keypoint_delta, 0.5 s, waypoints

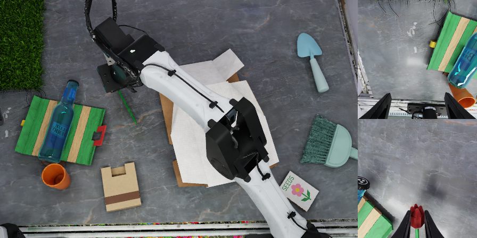R -121 798 411, -33 91 25, 86 18 48, 21. L -381 703 257, 0 100 0, 99 0 10, 76. Camera 850, 5 93 36, 100 -5 0

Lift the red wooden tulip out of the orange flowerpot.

R511506514504501501492499496 L500500500504500501495500499
